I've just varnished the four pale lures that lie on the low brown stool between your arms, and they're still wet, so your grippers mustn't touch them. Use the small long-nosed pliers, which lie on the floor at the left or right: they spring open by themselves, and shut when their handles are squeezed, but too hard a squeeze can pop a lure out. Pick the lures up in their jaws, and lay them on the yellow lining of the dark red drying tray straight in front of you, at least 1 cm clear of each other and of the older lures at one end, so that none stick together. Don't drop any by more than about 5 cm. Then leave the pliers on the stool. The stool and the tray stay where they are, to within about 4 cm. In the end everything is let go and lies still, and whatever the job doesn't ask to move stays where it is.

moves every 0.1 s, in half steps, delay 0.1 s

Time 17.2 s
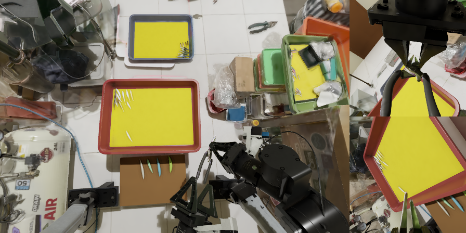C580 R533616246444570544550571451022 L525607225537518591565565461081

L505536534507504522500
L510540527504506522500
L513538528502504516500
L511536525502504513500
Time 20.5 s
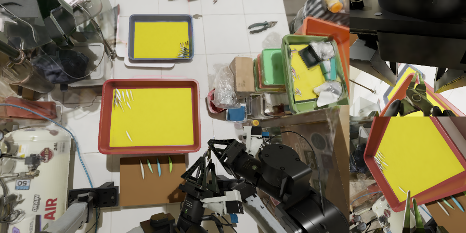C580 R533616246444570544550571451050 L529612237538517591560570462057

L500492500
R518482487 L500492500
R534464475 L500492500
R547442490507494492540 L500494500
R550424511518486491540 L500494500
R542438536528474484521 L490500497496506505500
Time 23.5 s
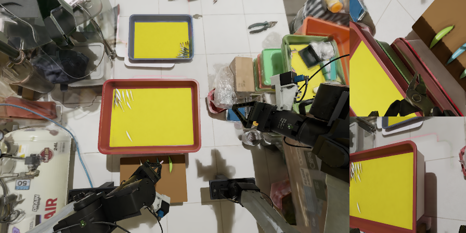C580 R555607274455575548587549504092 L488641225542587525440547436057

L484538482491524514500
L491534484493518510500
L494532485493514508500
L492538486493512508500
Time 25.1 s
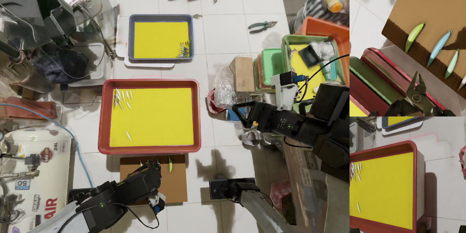C580 R555607274455575548587549504092 L486652223534593513425535444057

hold
hold
hold
hold
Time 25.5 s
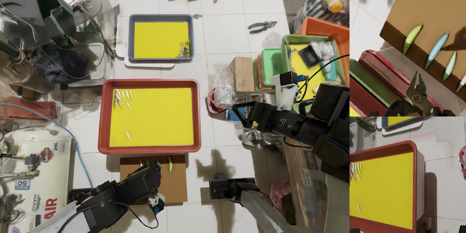C580 R555607274455575548587549504092 L486653223534593512424535445057

L500500500500500500514
L500500500500500500507
hold
hold
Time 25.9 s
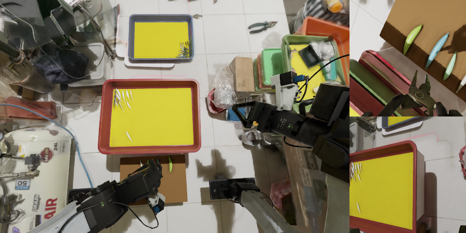C580 R555607274455575548587549504092 L486653223534593512424535445065

hold
hold
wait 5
L497504500504500495500
L497508500507502490500
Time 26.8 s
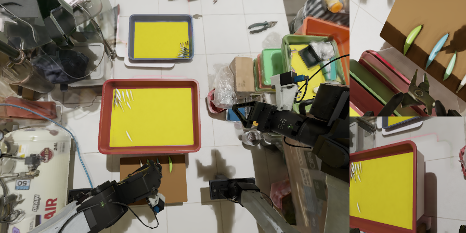C580 R555607274455575548587549504092 L486653223534593512424535445065

L495512496513504481500
L495508496519506471500
L495512496522506469500
L495520496522506472500
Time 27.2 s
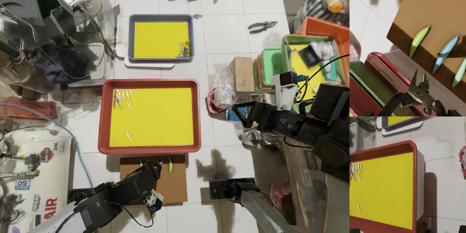C580 R555607274455575548587549504092 L486657223546587518429548449065

L503528500514504482500
L510528503508502494500
L516524505
L515522507
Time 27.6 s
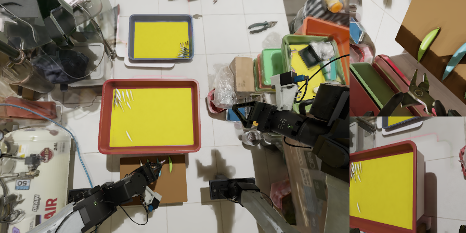C580 R555607274455575548587549504092 L488662224555580523434559454065

L510522507
L509516506
L509514506
L509514506
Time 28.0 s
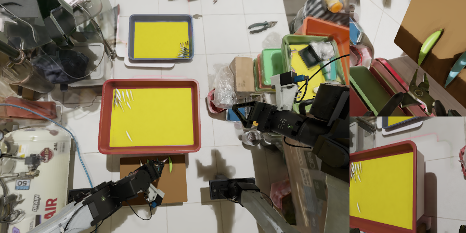C580 R555607274455575548587549504092 L490665225555580523433559454065

L509514506
L508514504
L504508502
hold
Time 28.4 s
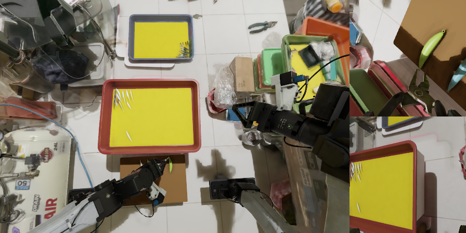C580 R555607274455575548587549504092 L491668225555581523433558454065

hold
hold
hold
hold
hold
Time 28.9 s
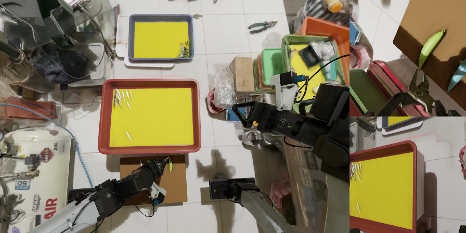C580 R555607274455575548587549504092 L491668226554580524433559455065

hold
hold
hold
L509506498
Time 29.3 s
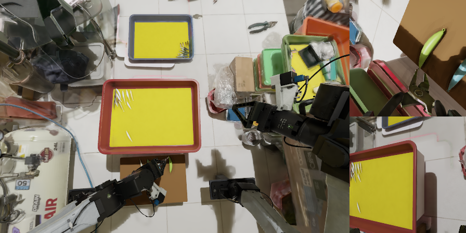C580 R555607274455575548587549504092 L491668226554580524433559455065

L516514498
L514520499
L511520502
L508516504
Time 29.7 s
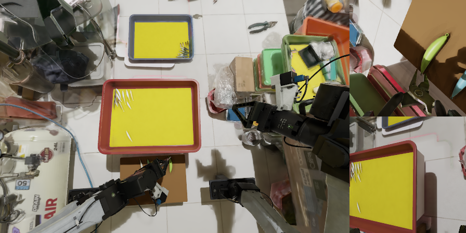C580 R555607274455575548587549504092 L494670226555580524433559455065

L507514502
L503508500
hold
hold
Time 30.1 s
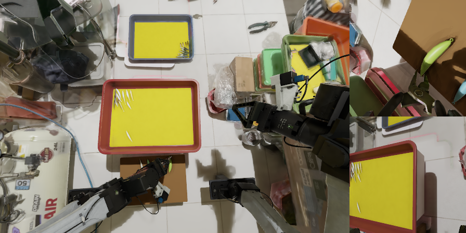C580 R555607274455575548587549504092 L494671226554580525433559455065

hold
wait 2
L500502500499500498492
L500500500499500498492
hold
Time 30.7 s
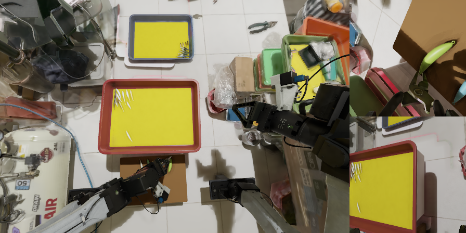C580 R555607274455575548587549504092 L495671226555580525433559455060

hold
hold
hold
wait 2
L499486498
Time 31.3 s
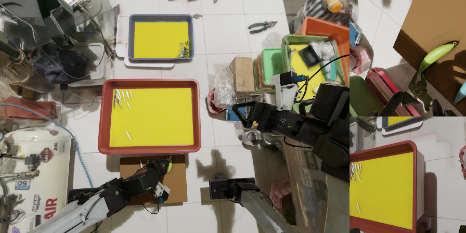C580 R555607274455575548587549504092 L495671226555580525433560455059

L499470498
L502454499
L514434505502502493500
L524436512505502489500
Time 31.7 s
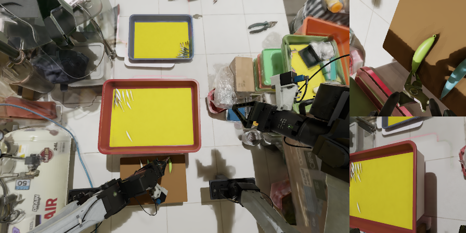C580 R555607274455575548587549504092 L491671224550584522430554453058

L528444514506502488500
L525454511506502488500
L521460512507500490500
L521460512507500490500
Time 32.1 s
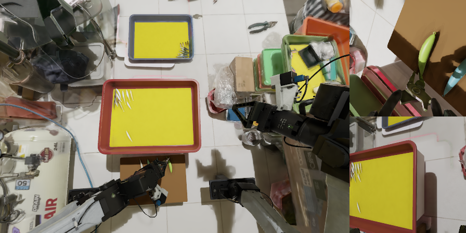C580 R555607274455575548587549504092 L492669224551583521430555453058

L521460512507500490500
L518466511506500491500
L510478507504500495500
L504492502
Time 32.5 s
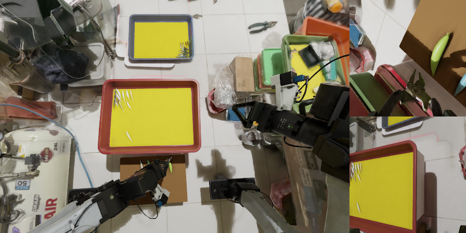C580 R555607274455575548587549504092 L494665225555580523433559455058

hold
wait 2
R490504503492500506495 L500474493
R478508507485500511495 L499450481
R468510511479500515490 L505422479502496496500
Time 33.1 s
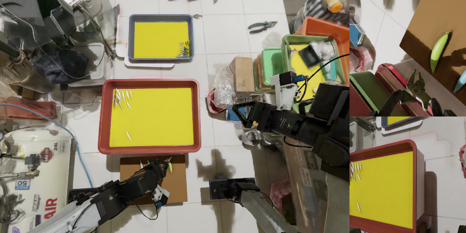C580 R555608274455577546587550502088 L493662224553582523431557455058

R460508510477500519490 L509412478502492493500
R456502508480498520490 L508422484501490494500
R453500507481498521490 L506426491499486496500
R450500507479498523490 L505424496499482496500
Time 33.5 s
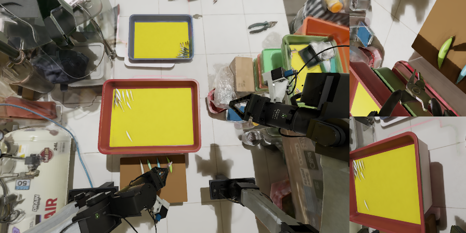C580 R552610276450578537583556493072 L494648221554581524433558454058

R450502507478498521490 L506426498499480496500
R449502505477498522490 L506422508498476494500
R448502506477498522490 L505420516498470494500
R452500505478498521490 L507428520498470494500
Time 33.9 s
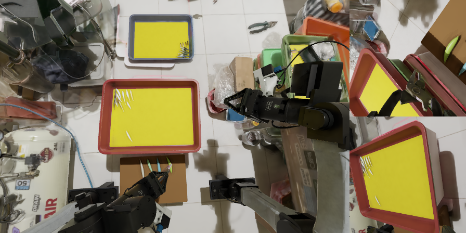C580 R547612278445578529578561486059 L494635220553580528437559449058

R448502506477498522494 L510436530498466494500
R446502507476498525500 L508446541496460498500
R449502505478496524500 L508460541496462501500
R448502503473496525500 L507460554496458498500
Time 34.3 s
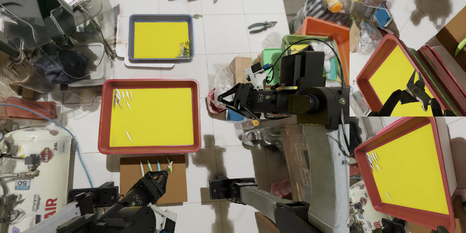C580 R541614281437576519572565476051 L495621224551579535449560439058

R442502505472498526500 L504462566496452498500
R448498503479496523500 L503474558498460497500
R447500502475498523500 L503480562498458497500
R444500504472498526500 L500482572496454498500
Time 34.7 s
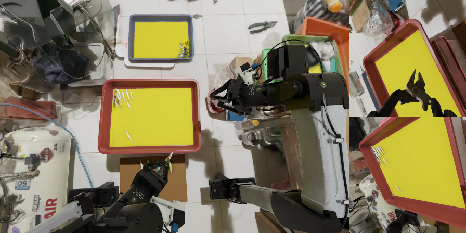C580 R536615282432572510566567468051 L496614231546578542461560430058

R434502508467498529500 L502480588495446496500
R430508509464498532500 L499482593495442496500
R429504508464498532500 L497490594495442496500
R430500506464498532500 L495494595496442495500
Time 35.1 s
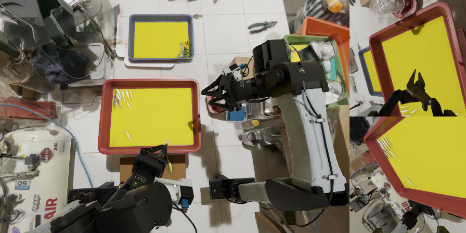C580 R529618285424565500558568456051 L496608243536579550480559422058

R430498506464500532500 L494502596496442495500
R430500506462500533500 L491506596495442496500
R429500505460500534500 L488512595495442496500
R427500509462500533500 L487516597496440495500
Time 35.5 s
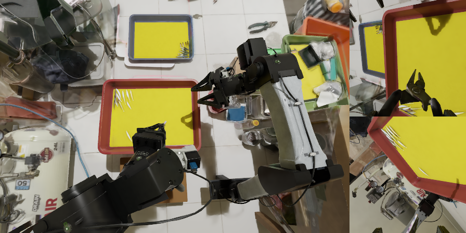C580 R520620287416554490549565442051 L495606257523579556504557418058

R424500508462500533500 L481522596498440497500
R424498508462500533500 L477528594498440497500
R424498504462498533500 L464538586498442497500
R430498499462498530500 L457544576498446497500
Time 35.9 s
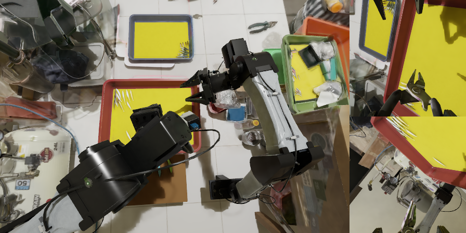C580 R509623291409538483539561430051 L491607273508580559531554422058

R444498494468498524500 L460542557499458498500
R449502488469498518500 L462538533500470500500
R453512483468498514500 L463540514500480503500
R453516477468496511500 L461546504498484504500
